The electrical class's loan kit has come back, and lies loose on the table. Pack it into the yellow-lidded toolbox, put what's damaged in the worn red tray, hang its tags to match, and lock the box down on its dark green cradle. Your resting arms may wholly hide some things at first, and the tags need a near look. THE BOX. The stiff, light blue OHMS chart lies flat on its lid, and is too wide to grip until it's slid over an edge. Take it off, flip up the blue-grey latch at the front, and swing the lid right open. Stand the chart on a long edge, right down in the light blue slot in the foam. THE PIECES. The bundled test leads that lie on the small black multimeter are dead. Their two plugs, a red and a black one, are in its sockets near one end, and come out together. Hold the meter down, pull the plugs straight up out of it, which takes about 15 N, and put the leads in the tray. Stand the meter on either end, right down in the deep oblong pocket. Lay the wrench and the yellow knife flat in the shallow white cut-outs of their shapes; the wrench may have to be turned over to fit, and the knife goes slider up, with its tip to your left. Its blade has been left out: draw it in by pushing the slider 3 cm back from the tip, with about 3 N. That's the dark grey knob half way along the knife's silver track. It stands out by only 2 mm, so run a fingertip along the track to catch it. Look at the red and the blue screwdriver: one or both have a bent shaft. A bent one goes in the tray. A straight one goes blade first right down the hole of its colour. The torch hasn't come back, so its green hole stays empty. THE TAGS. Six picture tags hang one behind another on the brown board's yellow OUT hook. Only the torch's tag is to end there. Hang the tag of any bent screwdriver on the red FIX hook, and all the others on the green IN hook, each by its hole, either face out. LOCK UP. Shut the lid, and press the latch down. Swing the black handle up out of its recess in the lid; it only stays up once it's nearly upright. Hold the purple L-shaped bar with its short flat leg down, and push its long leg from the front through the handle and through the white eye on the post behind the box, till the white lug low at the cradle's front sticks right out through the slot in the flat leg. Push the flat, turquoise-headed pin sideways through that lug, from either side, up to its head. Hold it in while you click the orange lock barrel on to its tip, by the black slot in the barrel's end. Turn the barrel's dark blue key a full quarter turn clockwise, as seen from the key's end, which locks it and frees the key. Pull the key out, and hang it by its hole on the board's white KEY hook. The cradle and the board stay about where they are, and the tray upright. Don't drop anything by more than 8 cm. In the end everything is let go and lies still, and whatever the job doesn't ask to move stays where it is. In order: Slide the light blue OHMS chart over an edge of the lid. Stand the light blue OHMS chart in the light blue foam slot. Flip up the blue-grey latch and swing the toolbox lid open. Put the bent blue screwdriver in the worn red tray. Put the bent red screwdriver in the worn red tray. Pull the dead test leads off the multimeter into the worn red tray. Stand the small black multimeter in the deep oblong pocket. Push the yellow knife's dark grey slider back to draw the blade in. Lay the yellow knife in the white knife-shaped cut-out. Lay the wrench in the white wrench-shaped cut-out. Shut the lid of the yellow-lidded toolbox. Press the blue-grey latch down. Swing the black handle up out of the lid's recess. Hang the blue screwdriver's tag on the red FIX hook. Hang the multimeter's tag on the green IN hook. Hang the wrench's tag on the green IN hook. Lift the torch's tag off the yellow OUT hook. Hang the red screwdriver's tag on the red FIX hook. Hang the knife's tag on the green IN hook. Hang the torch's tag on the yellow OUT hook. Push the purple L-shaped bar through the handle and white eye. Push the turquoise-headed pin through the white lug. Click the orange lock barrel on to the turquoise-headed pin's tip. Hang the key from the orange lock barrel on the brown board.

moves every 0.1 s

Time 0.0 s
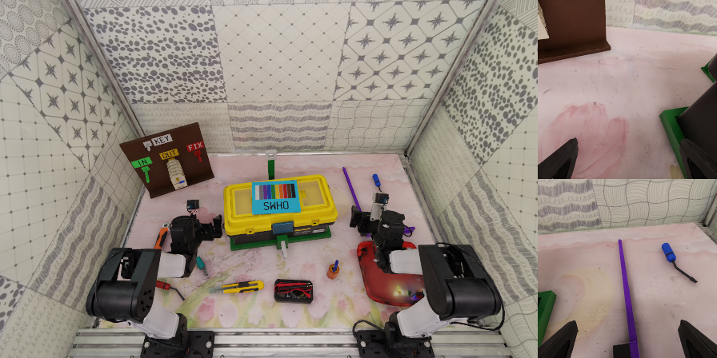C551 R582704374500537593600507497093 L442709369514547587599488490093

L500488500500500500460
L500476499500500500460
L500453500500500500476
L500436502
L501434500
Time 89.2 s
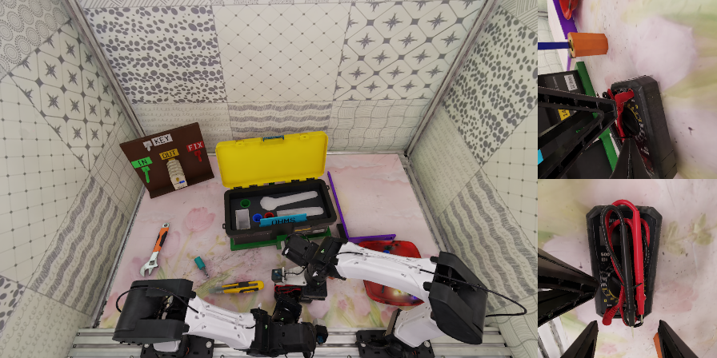C551 R525711308489599502505498600056 L515712301536562569471578445000

R503516497 L503513503
R503515497 L503513502
R504515497 L502513502
R505515496 L501514502
R505513496 L500511502
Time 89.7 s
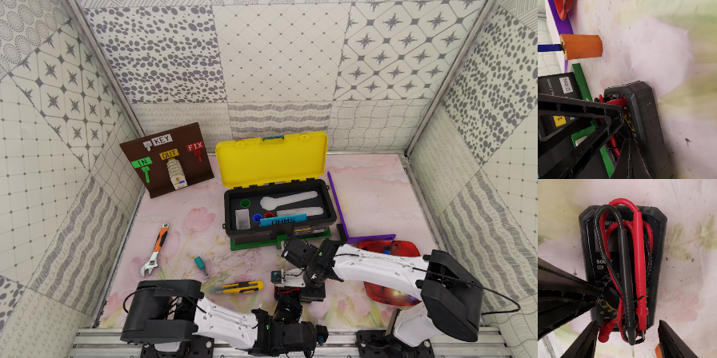C551 R525715308489599503505498600056 L515715302537562569471578445000

R505510496 L500509501
R505507496 L500507501
R506507496 L500507501
R507506496 L499507501500501503500
R507507496 L499507501500501503500
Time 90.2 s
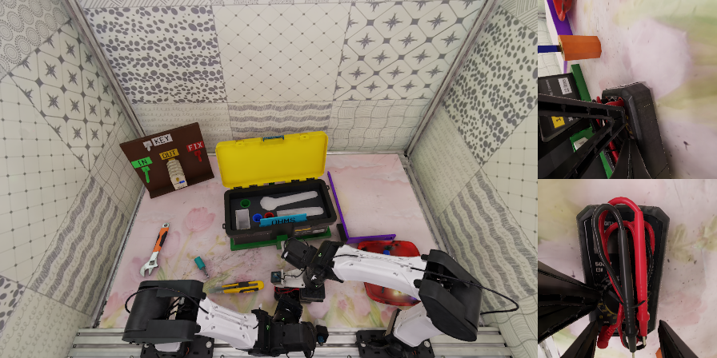C551 R525716308489599503505498600056 L516716302537562569471578445000

R506505496 L499506501
R504503498 L499504501
R502501499 L499504501
L499504500
L498504500
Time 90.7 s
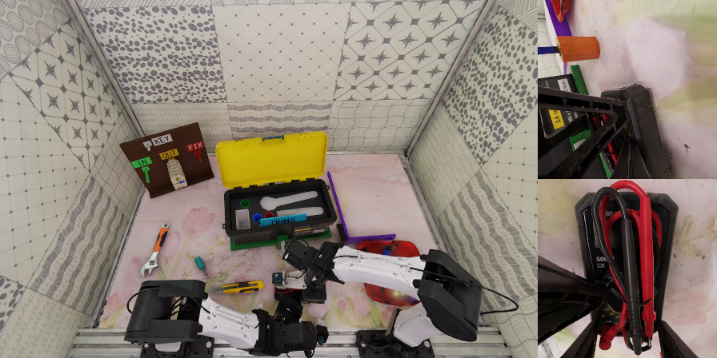C551 R526717307490599502506499600056 L516716302537562569470578446000

L498503500
R501500500500500500460 L498503500
R501500500500500500460 L498503500
R501501502501500500462 L498503500
R501501501501500500464 L498503500
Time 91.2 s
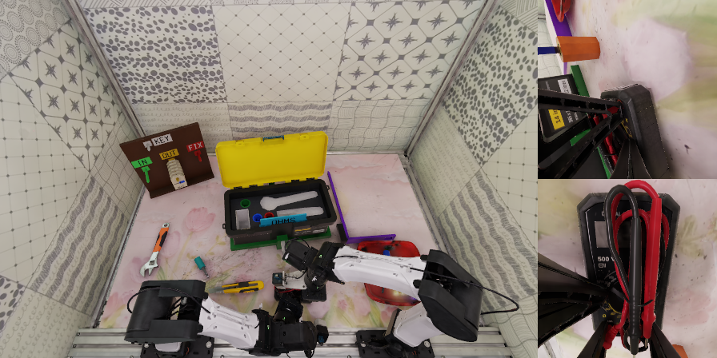C551 R526717307489599501506499600037 L516716302537562569470579446000

R501501501501500500464 L498503500
R501501501501500500464 L498503500
L497503500
L498503500
L497503500
L498503500
L497503500
L497503500
L497503500
L497503500
L489514497498501508500
L481526494496502513500
R497496503502500501490 L473534492494503517500
R493492505503500503490 L467542490492503521500
R489487508504500506490 L462546489491504524500
R484482510505500508490 L457551487490504526500
R480477512507500510490 L454552486489504527500
R476471515508500513490 L451554485488504529500
R476471515508500513490 L452553485488504528500
R473466516509500515490 L451554485488504529500
